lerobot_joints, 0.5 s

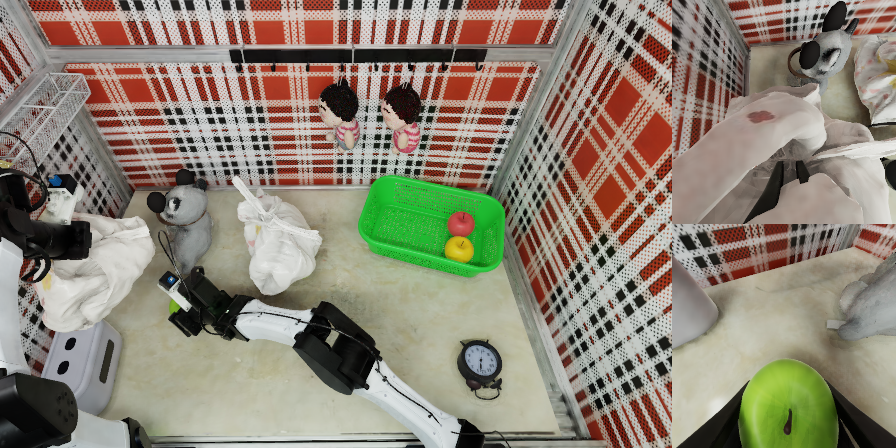R joints 61 150 119 -3 0 -1, 333 297 36, 39 72 -57, 88 -48 0, 63. L joints 22 85 97 -70 12 19, 334 408 290, 56 0 -83, 1 -100 0, 15. Camera -121 -64 889, 64 -1 -77, -1 -100 0
{"right_j1.pos": 61.3, "right_j2.pos": 150.2, "right_j3.pos": 118.8, "right_j4.pos": -3.0, "right_j5.pos": -0.2, "right_j6.pos": -0.5, "right_grip.pos": 68, "left_j1.pos": 22.5, "left_j2.pos": 85.1, "left_j3.pos": 97.3, "left_j4.pos": -70.4, "left_j5.pos": 11.6, "left_j6.pos": 19.4, "left_grip.pos": 17}

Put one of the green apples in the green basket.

{"right_j1.pos": 60.8, "right_j2.pos": 133.5, "right_j3.pos": 97.5, "right_j4.pos": 0.6, "right_j5.pos": -0.2, "right_j6.pos": -0.3, "right_grip.pos": 56, "left_j1.pos": 22.5, "left_j2.pos": 85.1, "left_j3.pos": 97.3, "left_j4.pos": -70.4, "left_j5.pos": 11.6, "left_j6.pos": 19.4, "left_grip.pos": 0}
